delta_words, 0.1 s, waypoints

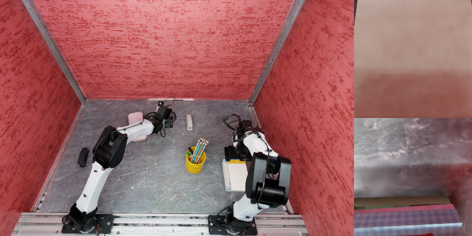R 308 814 389, 6 100 3, 100 -5 -3, 88. L -81 833 653, 1 70 72, 100 -1 -1, 86. Camera 882, 1 78 63, 100 -1 0

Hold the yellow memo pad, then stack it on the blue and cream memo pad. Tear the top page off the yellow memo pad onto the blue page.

R left 12 down 6 away 18 tipaway 3 ccw 1 tipleft 3 close 41 L left 4 down 24 near 3 tipnear 1 tipleft 1 close 4
